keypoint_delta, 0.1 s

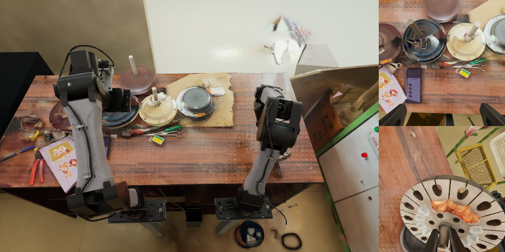R 339 819 384, 35 73 -59, -36 -48 -80, 16. L -243 575 431, -2 87 49, 100 0 4, 92. Camera 898, 0 86 52, 100 0 0

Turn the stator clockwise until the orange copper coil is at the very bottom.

R504465491487506503500523528 L500500500
